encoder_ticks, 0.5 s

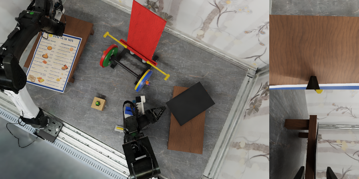R joints 47 116 26 76 75 -75, 327 -197 89, 86 -50 -7, 7 -3 100, 34. L joints 16 119 97 -51 3 5, 447 438 99, 29 6 -96, 17 -99 -1, 0. Camera 203 -118 1022, 16 9 -98, 46 -89 -1
2578,3363,2343,2917,2905,1192,34,2235,3398,3154,1467,2078,2110,0

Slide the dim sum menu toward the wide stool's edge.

2578,3363,2343,2917,2905,1192,34,2248,3369,3108,1427,2082,2113,0
